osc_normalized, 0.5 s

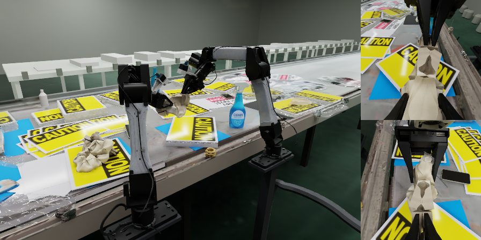R 391 -130 241, 9 75 -66, 100 -8 5, 8. L 403 -47 207, -2 -91 -40, -100 2 1, 45. Camera -490 542 534, 75 -56 -36, -60 -80 0

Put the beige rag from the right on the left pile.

[-0.007, 0.009, 0.001, 0.014, 0.002, 0.008, -0.02, 0.000, -0.002, -0.007, 0.006, -0.004, 0.004, 1.00]
